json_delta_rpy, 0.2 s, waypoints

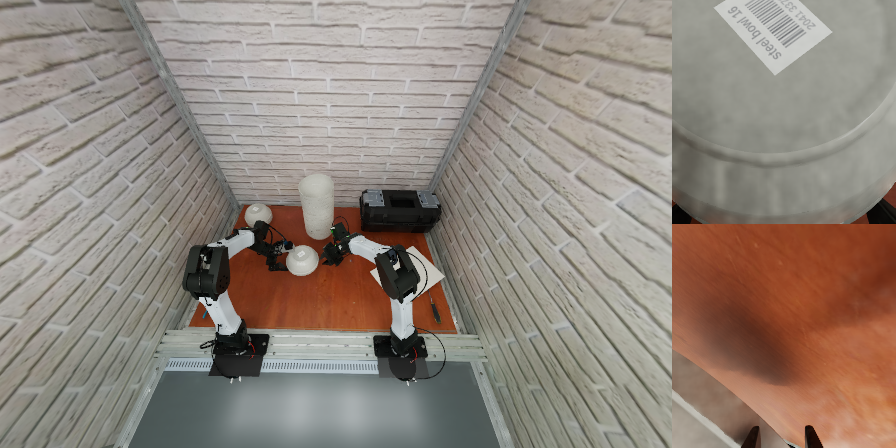R 336 11 63, 0 64 -77, -58 -62 -52, 22. L 334 177 67, -1 -64 -77, -100 -4 4, 93. Camera -112 -50 877, 64 0 -77, 1 -100 1

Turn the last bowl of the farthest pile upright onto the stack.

{"right": {"position": {"x": -32.6, "y": 12.8, "z": 87.8}, "rotation": {"roll": 12.0, "pitch": -0.7, "yaw": 7.1}, "grip": 0.26}, "left": {"position": {"x": -18.8, "y": -42.7, "z": 84.1}, "rotation": {"roll": -16.1, "pitch": -3.3, "yaw": 3.6}}}
